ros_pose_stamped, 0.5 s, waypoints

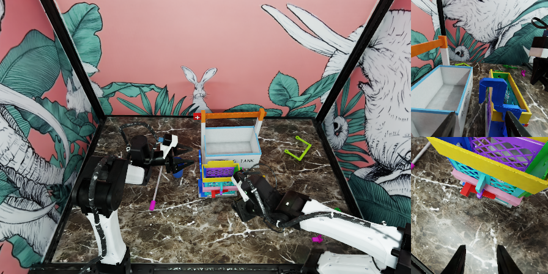R 202 -76 131, 43 39 -81, 51 -85 -13, 36. L 366 96 182, 11 -99 -1, -99 -11 4, 55. Camera -136 48 887, 64 -1 -76, 0 -100 1
right_pose: {position: {x: 0.2020, y: -0.0765, z: 0.1313}, orientation: {x: -0.923, y: -0.234, z: -0.270, w: 0.141}}
right_gripper: {position: 0.0355}
left_pose: {position: {x: 0.3662, y: 0.0956, z: 0.1822}, orientation: {x: 0.540, y: -0.462, z: 0.515, w: 0.480}}
left_gripper: {position: 0.0550}

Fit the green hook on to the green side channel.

right_pose: {position: {x: 0.2016, y: -0.1659, z: 0.1119}, orientation: {x: -0.952, y: -0.251, z: -0.146, w: 0.097}}
right_gripper: {position: 0.0483}
left_pose: {position: {x: 0.3824, y: 0.1040, z: 0.2001}, orientation: {x: 0.585, y: -0.418, z: 0.514, w: 0.468}}
left_gripper: {position: 0.0563}
